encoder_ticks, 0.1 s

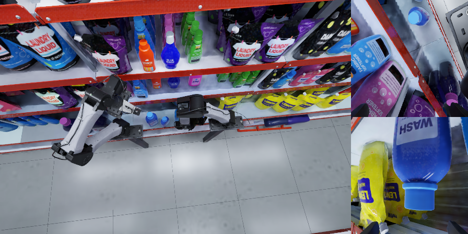R joints 83 139 44 -29 41 -46, 121 -183 202, 59 -51 -63, 63 77 -3, 79. L joints -36 44 60 -90 -5 85, 106 260 520, 27 -7 -96, -83 49 -27, 92. Camera -215 23 1288, 28 -2 -96, -9 -100 0
2995,3630,2550,1722,2512,1529,79,1640,2546,2731,1022,1988,3019,92

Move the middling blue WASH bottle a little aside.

2979,3628,2514,1820,2544,1464,78,1640,2546,2731,1022,1988,3019,92
